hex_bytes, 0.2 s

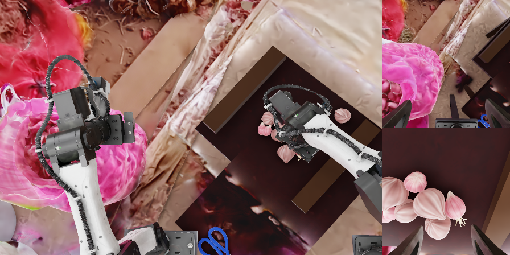R 67 1213 266, -1 100 0, 75 1 -66, 60. L -368 957 278, 1 91 42, 100 0 -2, 94. Camera 1280, -18 95 26, 98 19 0

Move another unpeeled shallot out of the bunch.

7897EA80680C7FE8835C1800800800800800800000
